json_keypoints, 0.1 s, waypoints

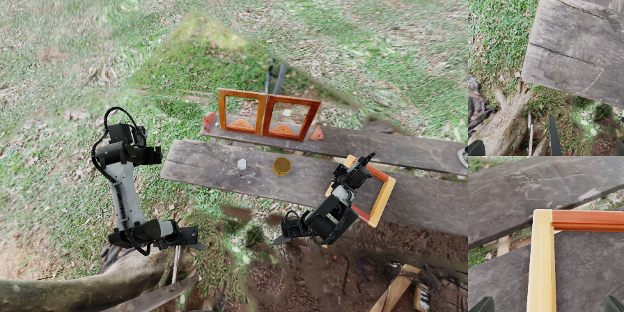R 234 -570 127, 61 -58 -54, -68 -74 4, 79. L 276 356 320, 46 -1 -89, 1 -100 1, 94. Camera -132 15 1005, 49 -1 -87, -6 -100 -2
{"right": {"points": [161.1, -500.1, 192.3, 267.1, -533.9, 125.5, 200.4, -606.7, 129.5]}, "left": {"points": [221.0, 357.2, 426.8, 276.3, 299.2, 320.8, 275.6, 413.2, 319.3]}}

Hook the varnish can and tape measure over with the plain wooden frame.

{"right": {"points": [155.2, -490.3, 230.5, 253.8, -514.2, 149.3, 185.6, -587.2, 149.5]}, "left": {"points": [220.9, 357.1, 426.9, 276.2, 299.0, 321.0, 275.5, 413.0, 319.5]}}
